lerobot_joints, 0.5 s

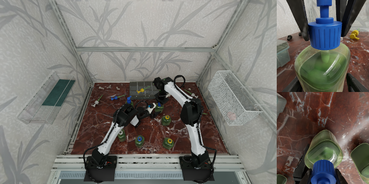R joints 26 132 124 -83 1 78, 399 -111 111, 0 -1 -100, -78 -63 1, 32. L joints -39 145 64 79 26 2, 395 -100 38, 43 -90 -3, -90 -43 0, 64. Camera -115 56 886, 64 1 -77, 1 -100 -1
{"right_j1.pos": 26.0, "right_j2.pos": 131.7, "right_j3.pos": 124.1, "right_j4.pos": -82.7, "right_j5.pos": 0.6, "right_j6.pos": 77.5, "right_grip.pos": 35, "left_j1.pos": -38.8, "left_j2.pos": 145.2, "left_j3.pos": 64.4, "left_j4.pos": 79.2, "left_j5.pos": 26.3, "left_j6.pos": 2.2, "left_grip.pos": 69}

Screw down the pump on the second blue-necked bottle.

{"right_j1.pos": 25.8, "right_j2.pos": 132.2, "right_j3.pos": 124.9, "right_j4.pos": -83.2, "right_j5.pos": -0.2, "right_j6.pos": 116.9, "right_grip.pos": 20, "left_j1.pos": -38.8, "left_j2.pos": 145.2, "left_j3.pos": 64.4, "left_j4.pos": 79.2, "left_j5.pos": 26.3, "left_j6.pos": 2.2, "left_grip.pos": 47}
